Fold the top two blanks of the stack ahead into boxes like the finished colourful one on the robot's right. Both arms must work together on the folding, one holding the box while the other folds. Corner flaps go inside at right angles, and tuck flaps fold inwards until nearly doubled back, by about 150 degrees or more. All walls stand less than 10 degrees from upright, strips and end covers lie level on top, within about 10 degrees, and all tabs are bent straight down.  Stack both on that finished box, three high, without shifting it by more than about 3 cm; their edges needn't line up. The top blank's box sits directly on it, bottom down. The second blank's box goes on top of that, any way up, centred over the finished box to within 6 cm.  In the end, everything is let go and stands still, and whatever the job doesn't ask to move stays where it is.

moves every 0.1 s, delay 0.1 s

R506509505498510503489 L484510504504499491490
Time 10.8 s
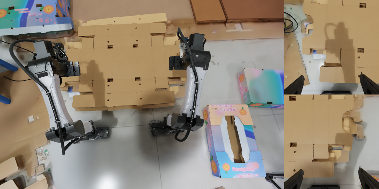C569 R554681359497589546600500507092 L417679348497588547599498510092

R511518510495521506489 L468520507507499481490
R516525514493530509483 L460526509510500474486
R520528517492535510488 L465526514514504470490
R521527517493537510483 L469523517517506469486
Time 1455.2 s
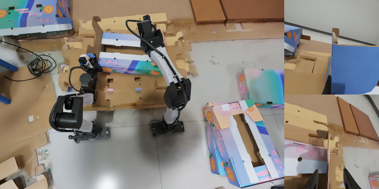C569 R528683409536552578585448495039 L438698385502486599596474494003

R509513522
R512511522501500500495
R513510522
R513510521500500500493
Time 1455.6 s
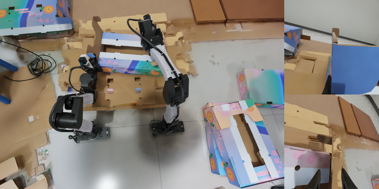C569 R529688416535552578585448495032 L438698385502486599596474494003

R512512521500500500495
R509507515
R506503508
R504498504501500500486
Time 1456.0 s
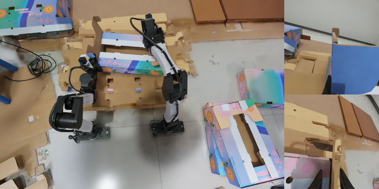C569 R532692421536552577585448496027 L438698385502486599596474494003

R504497503501500501486
R505497503502500501494
R504498503
R503500501
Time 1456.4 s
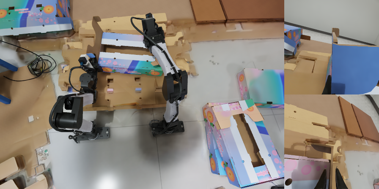C569 R532691422535551578586448496013 L438698385502486599596474494003

R501502499
R501502499
R501502499
R501501499
R501502499
R500502499
R501502499499500500494
R501502499499500499494
R500502499
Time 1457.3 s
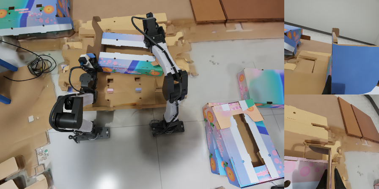C569 R533690422535551579586449495007 L438698385502486599596474494003

R501502499
R501501499
hold
hold
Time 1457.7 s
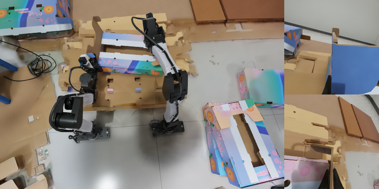C569 R533691422535551578585448496005 L438698385502486599596474494003

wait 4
R500500499500501500495
R500500499500501500495
hold
hold
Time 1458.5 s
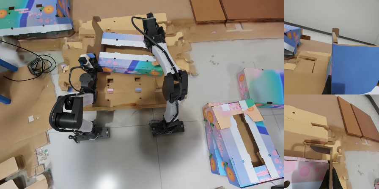C569 R533691422535551578586449494003 L438698385502486599596474494003

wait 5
R500500500
R500499500 L500499500
R500498500 L500498500
R499497500 L500496500
R499494500 L500494500
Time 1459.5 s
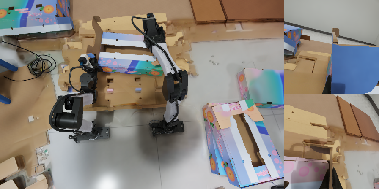C569 R533691422536551578586449494003 L438698385502486599596474494003

R499491501 L500492500
R498487502 L500489501
R498486502 L500486501
R497484503 L499482502
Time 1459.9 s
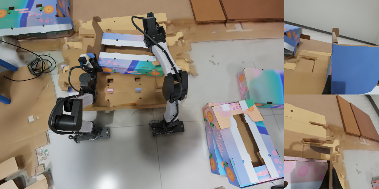C569 R534689421537552577585447494003 L438697385503488599596474494003

R497481504 L499478502
R496478505503498502498 L498473502504500499498
R495474505503498502498 L498469502505499499498
R495472505504498503498 L498466502505499499498
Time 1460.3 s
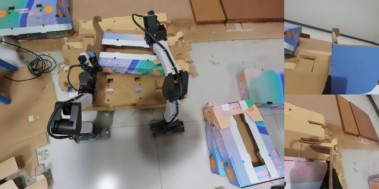C569 R535686421538553576584446495003 L439695385503490599596474494003

R494472505504498503498 L498464501505499499498
R494474505504498503498 L497463501505499499498
R494475505504498503498 L497464501505499499498
R493477505504498503498 L497466501506499499498
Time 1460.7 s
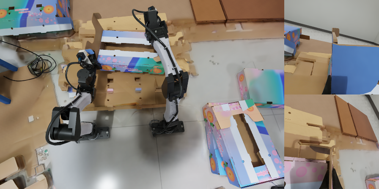C569 R535680421539553576584446495003 L439690385504491600596474494003

R493478505504498503498 L497469501506499499498
R493481505503498503498 L497471500505499499498
R493484504503498503498 L497472500505499499498
R493485504503498503498 L497473500505499499498
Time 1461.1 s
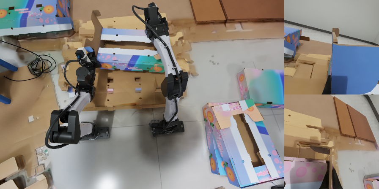C569 R535675421539553576584446495003 L439686385503491600596474494003

R493486504503498503498 L497474500506499499498
R493489504503498503498 L497476500505499499498
R493492504503498503498 L497478500505499499498
R493493504503498503498 L497479499505499499498
